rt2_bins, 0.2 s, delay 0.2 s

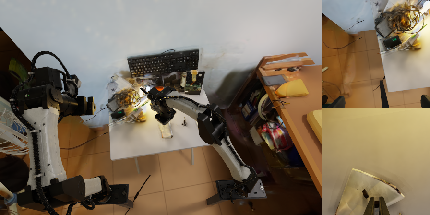R 351 15 23, 0 -1 -100, 68 -74 1, 7. L 275 355 301, 47 -1 -88, 1 -100 2, 94. Camera -106 37 848, 56 0 -83, -3 -100 -2

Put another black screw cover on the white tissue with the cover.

0 128 128 128 128 128 128 245 128 128 128 128 128 128 0
